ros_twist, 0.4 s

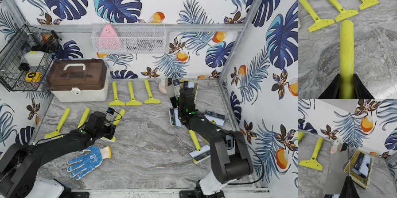R 474 -226 188, 93 4 -36, 16 -94 31, 1. L 333 123 77, 64 -31 -71, -43 -90 0, 23. Camera -128 -61 883, 62 -1 -78, -1 -100 0

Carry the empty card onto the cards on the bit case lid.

right_twist: {linear: {x: 0.066, y: -0.052, z: 0.000}, angular: {x: 0.09, y: 0.01, z: -0.35}}
right_gripper: {position: 0.000}
left_twist: {linear: {x: 0.040, y: 0.099, z: -0.042}, angular: {x: 0.00, y: -0.01, z: 0.28}}
left_gripper: {position: 0.000}
